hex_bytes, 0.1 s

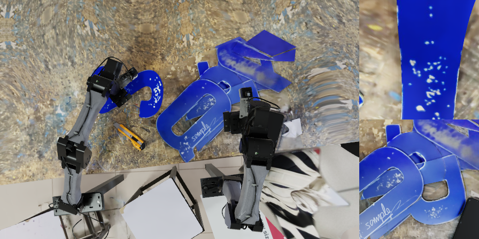R 198 1099 92, -4 88 48, 99 -1 10, 92. L -260 1361 206, 7 99 8, 64 2 -77, 92. Camera 1422, -1 100 6, 100 1 0

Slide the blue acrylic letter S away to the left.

8008008008008008000008008008007F980A7F8000
